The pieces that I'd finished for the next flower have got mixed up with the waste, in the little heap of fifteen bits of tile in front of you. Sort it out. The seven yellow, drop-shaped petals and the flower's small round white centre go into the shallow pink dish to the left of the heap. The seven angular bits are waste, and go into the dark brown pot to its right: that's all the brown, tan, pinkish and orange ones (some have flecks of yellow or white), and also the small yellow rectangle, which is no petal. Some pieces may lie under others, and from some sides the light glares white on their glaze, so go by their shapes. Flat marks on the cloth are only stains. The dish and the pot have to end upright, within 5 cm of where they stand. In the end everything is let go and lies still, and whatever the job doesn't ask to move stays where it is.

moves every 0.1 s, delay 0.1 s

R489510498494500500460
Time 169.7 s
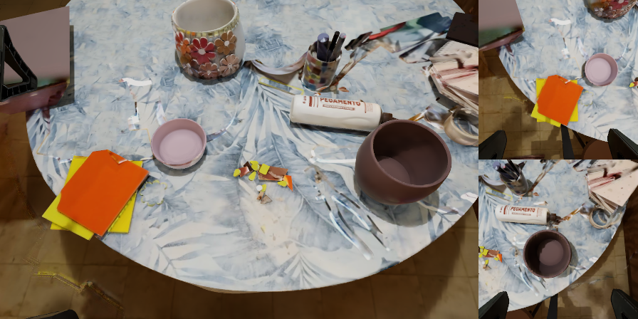C562 R577563303502586550600501494093 L431566309502590544600500496092

R479521496488500501460
R471530497486498500464
R471532500488497498482
R471531500490496496491
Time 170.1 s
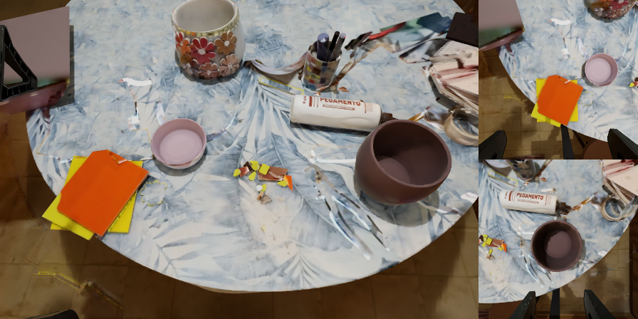C562 R569569302500591541600501499040 L431566309502590544600500496092

R483519502495498496500
R483520501494498497500
R479523501493497497500
R472529501491494497500
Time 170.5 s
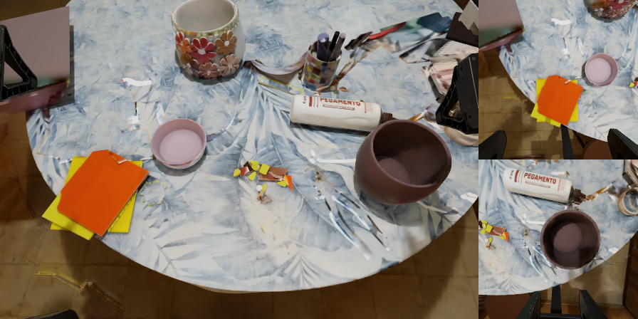C562 R561577302500595533600498506036 L431566309502590544600500496092

R480522501494496497500
R480521501494496497500
R477523500494495497500
R471529500491494498500
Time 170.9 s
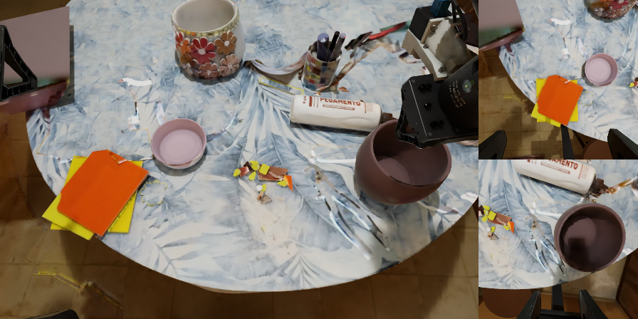C562 R552585301500597525599496515036 L431566309502590544600500496092

R479523500493496498500
R479522500493496498500
R475524500493495499500
R470530500492493499500
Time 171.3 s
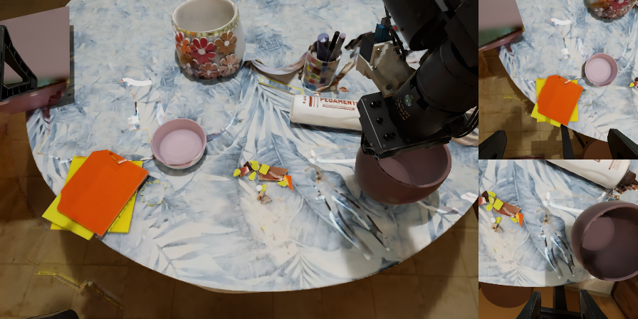C562 R544593301500599516597496523036 L431566309502590544600500496092

R478524499493495499500
R476522499493495500500
R472522500493494501500
R465528500491492501500
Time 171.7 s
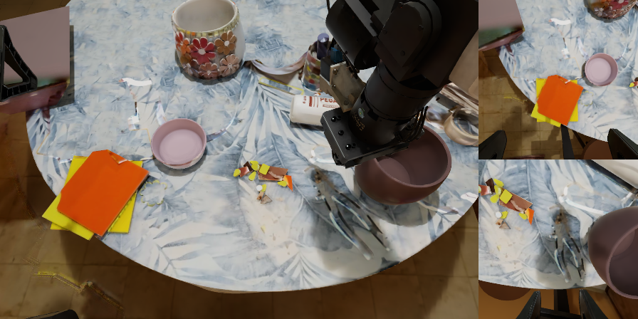C562 R537601301502600508595495531036 L431566309502590544600500496092

R473520500493494502500
R473520499496494502500
R471521500499493503500
R466528496498491502500
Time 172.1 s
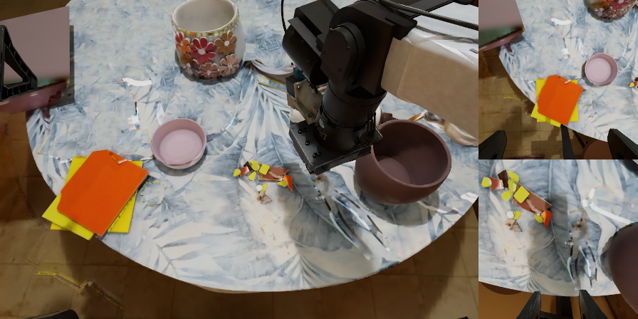C562 R528608302502600503592497539036 L431566309502590544600500496092

R476526493496494500500
R476526493496494500500
R476525496498494501500
R475526495498494501500
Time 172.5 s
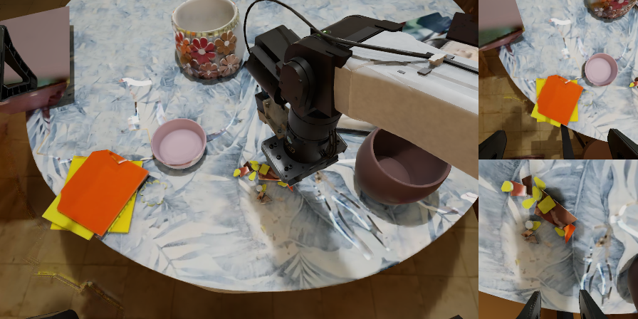C562 R520617302501600503588498548036 L431566309502590544600500496092

R479524494497494500500
R484518495497496500500
R489516496498496501500
R492515496498495501500
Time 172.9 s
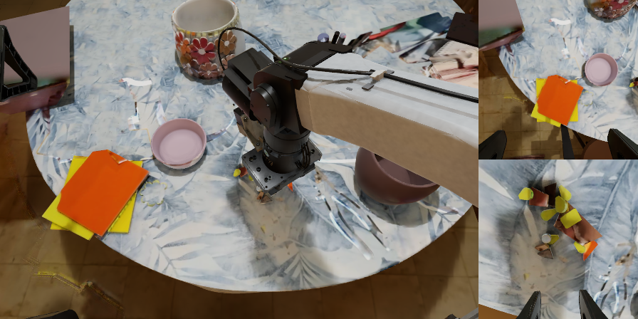C562 R514623301502600502585497553036 L431566309502590544600500496092

R493515496498494501500
R494515495497493500500
R494513495497493500500
R494513495498493501500
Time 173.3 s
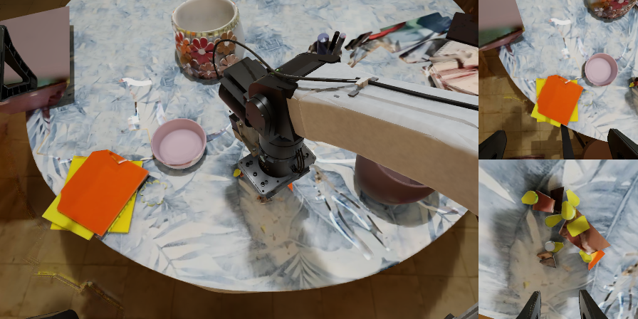C562 R513627301502600502583498556036 L431566309502590544600500496092

R494512496498495501500
R496512495498496501500
R496509496498497501500
R497506495498497501500
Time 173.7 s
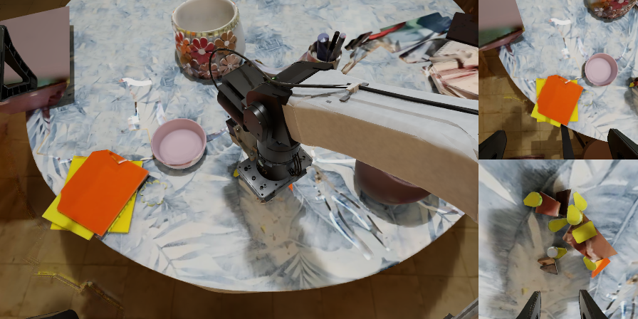C562 R513629301501600502581498559036 L431566309502590544600500496092

R496505496498498501500
R496504496498498501500
R496504496
R496504496
R497504497
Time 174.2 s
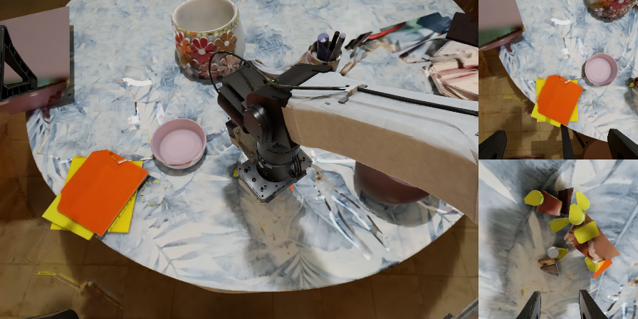C562 R512630301501600502580498560036 L431566309502590544600500496092

R498503498
hold
hold
hold
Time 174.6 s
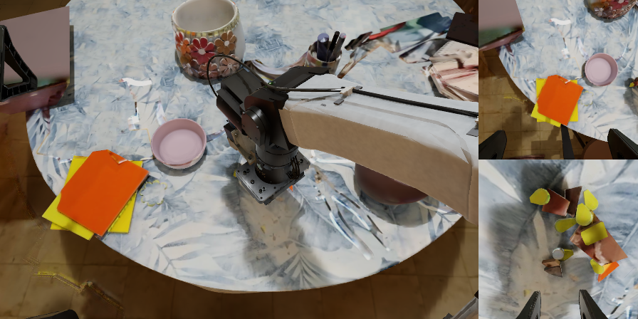C562 R512631300500600500580499560036 L431566309502590544600500496092

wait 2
R498499497
R496499495501500500500
R497512495
R500524497500501500500
R503524498
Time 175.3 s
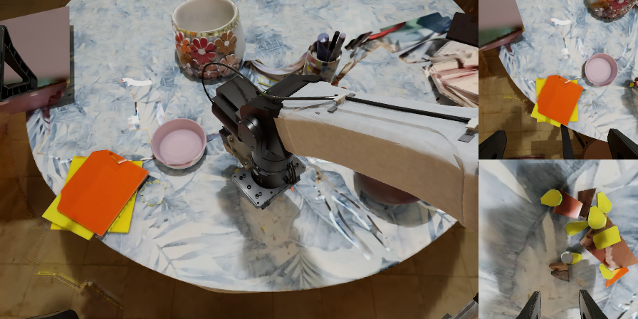C562 R510633299499600502578499562036 L431566309502590544600500496092

R504520498498502498500
R502510499
R501504501
R501502501500502500465 L500501499
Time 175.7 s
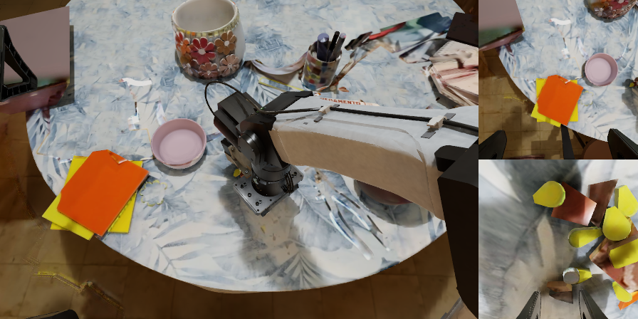C562 R511639298501600500578499562036 L431566309502590544600500496092

R501502501500502500465 L500501498499500500500
R500495503501502500483 L512510497494500500460
R497488506503502502483 L523518497489500501460
R497481507504502502483 L532525498486499501460
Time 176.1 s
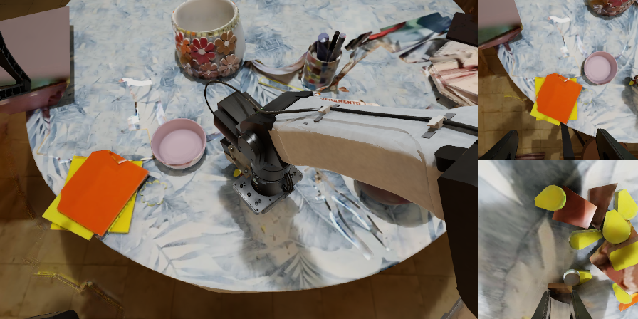C562 R510639298500600500578500562018 L434567308502591542600500495062

R496474508504502503490 L531529499486495501473
R495471510505502504490 L525525499488493501486
R500460514506503504490 L525525499489492501500
R507452517507504504490 L527526499489493501500
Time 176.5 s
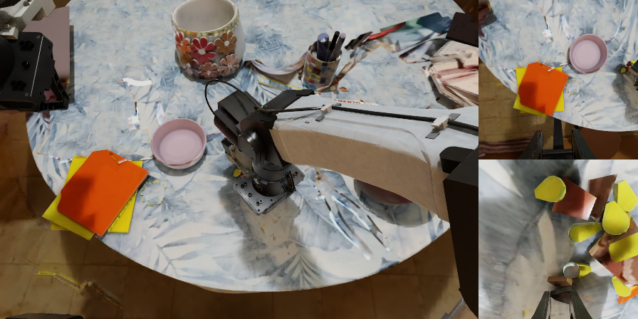C562 R511638297501600499578500562018 L445575308503596528600499493027

R509452518507504505490 L526524498489493501500
R517454521507503505490 L525524499490493501500
R525456519507502504490 L526523499490493502500
R529456517506501503490 L527524499490494502500
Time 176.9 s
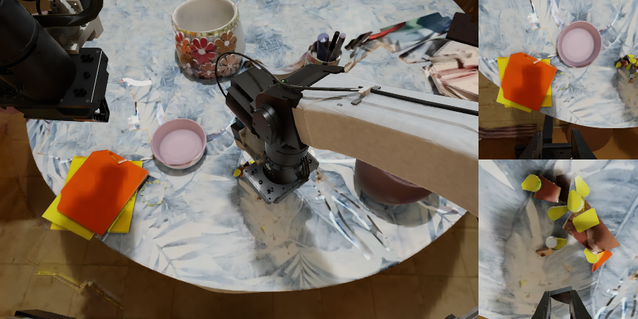C562 R516628299500600500580500560018 L455582308501598517600500496027

R531455517507500503490 L529523501490494501500
R531456518507499503490 L529519502491493501500
R533457517507499503490 L531516503492494500500
R534457517507498502490 L533516505495494500500
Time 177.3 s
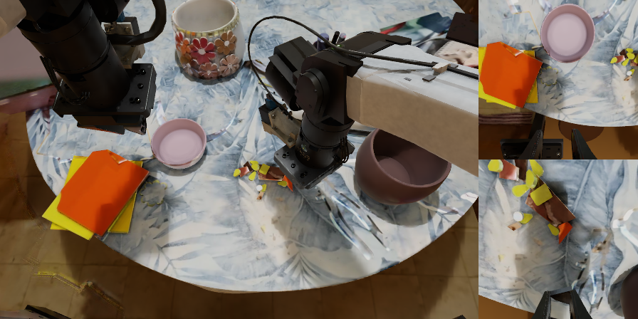C562 R527620302500600500581500558018 L465590308498600506600502499027

R534457516507498502490 L534517504497494499500
R534457516507498502490 L534519503496494499500
R536459515507498501490 L534522502497494499500
R538461514507498501490 L534525500498494499500
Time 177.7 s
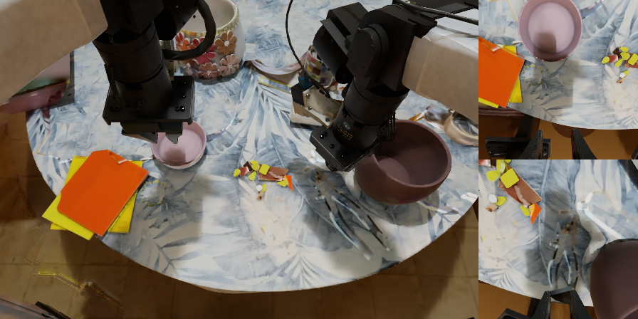C562 R539611304500600500581500558018 L475597308496600500600504502027

R538463513507498501490 L533526497498495499500
R541473514506498500490 L531527495497495500500
R542482515504498500490 L531528496497495500500
R544490513502497500490 L531527496498494500500
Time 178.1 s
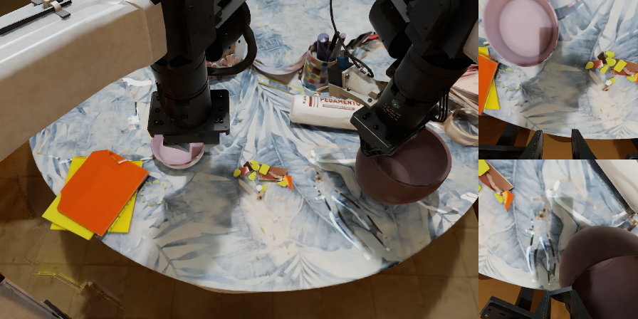C562 R552606307500600500582500557018 L485605309496600500600504504027

R530491510502497499490 L521519496498495500500
R527502508501497499490 L523517498499495499500
R529510507 L529516501500495498500
R535517506500499499490 L536518502501496498500
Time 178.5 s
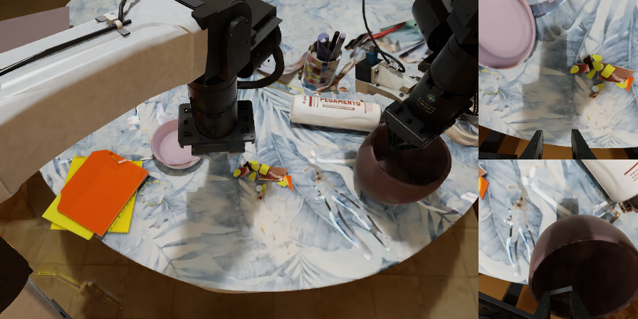C562 R562606310500600500581500559018 L493611309497600500600503508027

R526530500 L537521502500496498500
R515536498 L536520504501496497500
R507535496 L531518503501495497500
R506525496 L525513502500496498500
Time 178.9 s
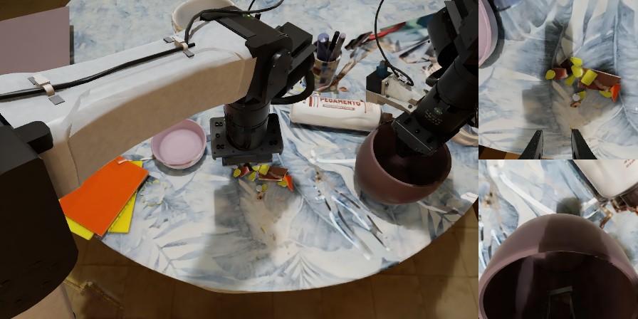C562 R568616311500600501580500560018 L503619309497600500599503510027

R506518497 L517513500500496499500
R506514498 L513513500500497499500
R506512498 L509514499499497499500
R506510498 L505516496498498500500
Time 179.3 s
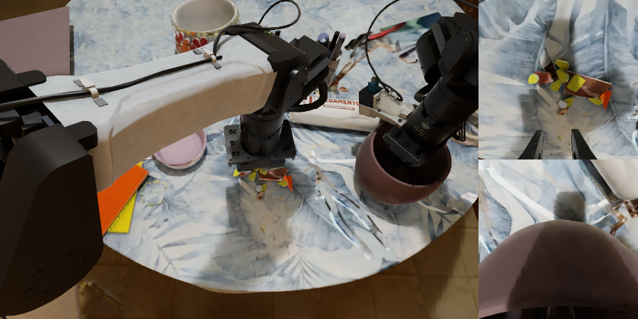C562 R568623311500600500580500560018 L507623309497600500599503513027

R506508499 L503517495497498501500
R506507499 L502517493497499501500
R506506498 L502514494
R504505499500501499490 L502512494
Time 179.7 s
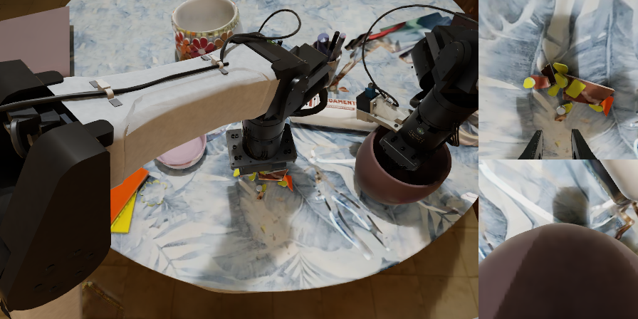C562 R568626311500600500580500560018 L508626309497600500599503514027

R502505499500500499490 L502512495
R501504499 L503511496
R501503499 L502510495
R502501499 L502508496
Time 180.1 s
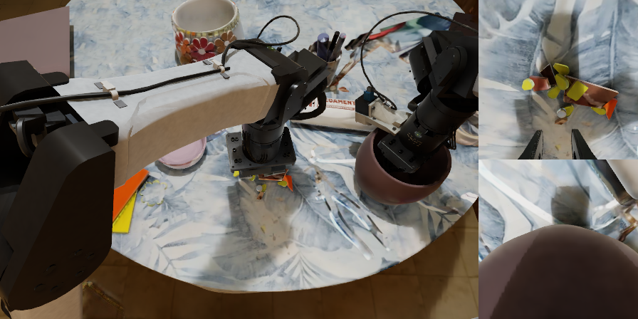C562 R568628311500600500580500561018 L508627309497600500599503514027

R502500500 L502507496
R502500499 L503507496
R502499500 L502507496
R502500500 L502506496
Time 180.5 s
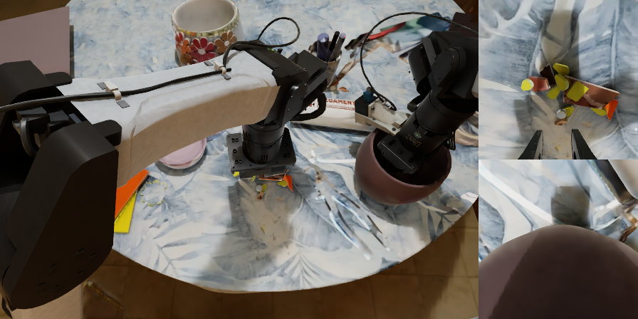C562 R568628311500600500580500561018 L508628308497600499599503514027

R502499500 L501504497
R502499500 L501501499
R502499500
R502499500
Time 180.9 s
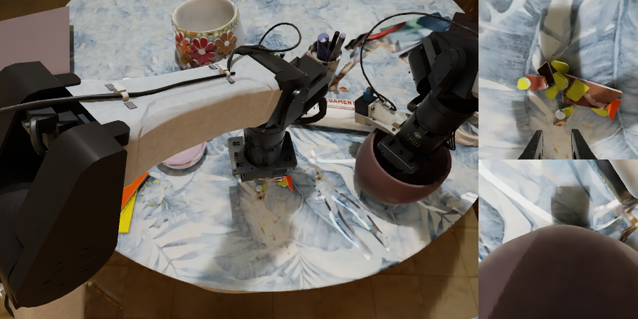C562 R568628311500600500580500561018 L508629307497600498599503514027

hold
L501508499500502501500
L502514499500504501500
L501518498499506501500
L500516497499506501500
L500510498500506500500
